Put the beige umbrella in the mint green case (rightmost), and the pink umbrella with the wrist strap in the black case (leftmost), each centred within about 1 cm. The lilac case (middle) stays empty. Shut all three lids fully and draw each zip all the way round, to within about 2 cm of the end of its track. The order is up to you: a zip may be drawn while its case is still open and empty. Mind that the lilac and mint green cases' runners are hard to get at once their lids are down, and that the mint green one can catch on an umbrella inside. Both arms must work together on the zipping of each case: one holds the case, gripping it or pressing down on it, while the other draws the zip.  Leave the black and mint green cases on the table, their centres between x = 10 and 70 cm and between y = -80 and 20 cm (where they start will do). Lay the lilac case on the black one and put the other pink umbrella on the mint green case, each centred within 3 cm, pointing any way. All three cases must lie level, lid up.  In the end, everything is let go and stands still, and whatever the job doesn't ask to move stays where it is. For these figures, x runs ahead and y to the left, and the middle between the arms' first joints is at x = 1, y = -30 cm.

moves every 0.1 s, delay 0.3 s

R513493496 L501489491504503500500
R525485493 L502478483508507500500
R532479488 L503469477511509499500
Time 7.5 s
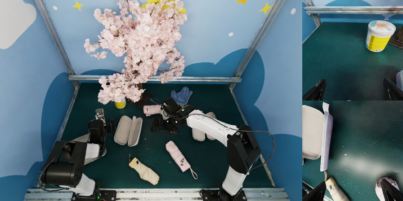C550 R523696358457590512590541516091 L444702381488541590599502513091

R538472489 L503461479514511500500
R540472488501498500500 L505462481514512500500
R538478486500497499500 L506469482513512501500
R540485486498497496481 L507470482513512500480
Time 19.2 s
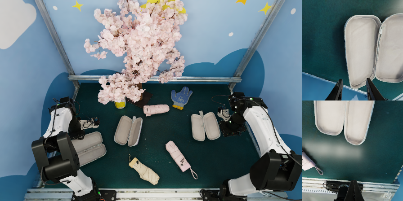C550 R603681344500600498599500515000 L420702353496600505541507409037

L495513504501497503500
L495513501500497503500
L495513501500498503500
L495514500500498503500
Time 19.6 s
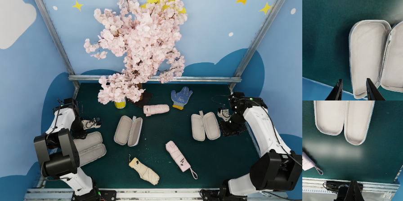C550 R603681344500600498599500515000 L420706355495600506542508409037

L495512500500498503500
L495509500500498503500
L495506500500498503500
L496505499500498502500
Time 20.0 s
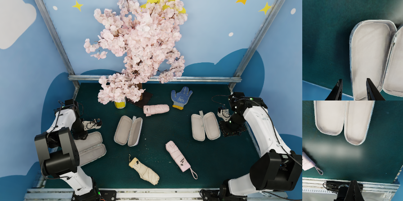C550 R603681344500600498599500515000 L420709356494600506542508410037

L496505498500498502500
L497504498
L498502499
hold
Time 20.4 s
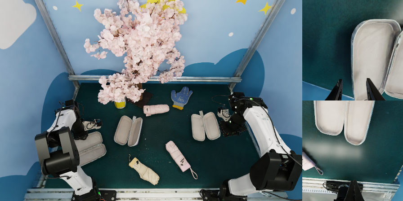C550 R603681344500600498599500515000 L420710356494600507542509410037

L499500500500499501493
L500500500500500500493
L500500499499500500486
L500500499500500500486
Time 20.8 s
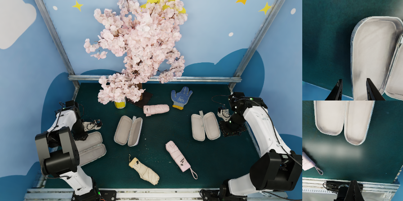C550 R603681344500600498599500515000 L419711356492599507543510410035

L501500500500500500486
L501500500500500500489
L500500500500500500491
L500500500500500500494
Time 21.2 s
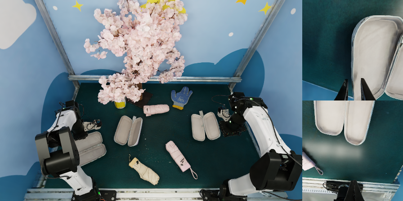C550 R603681344500600498599500515000 L419711356492599507544510411017

hold
hold
hold
hold
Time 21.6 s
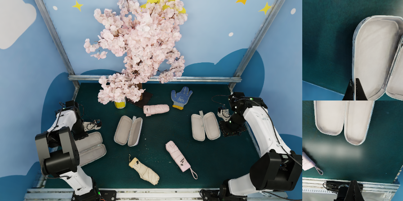C550 R603681344500600498599500515000 L419711356492599507544510411003

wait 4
L500495496500494500500
L499490493500488500500
L499490488500481500500
L499490484500476500500
L499490482501473500500
L499491481501472500500
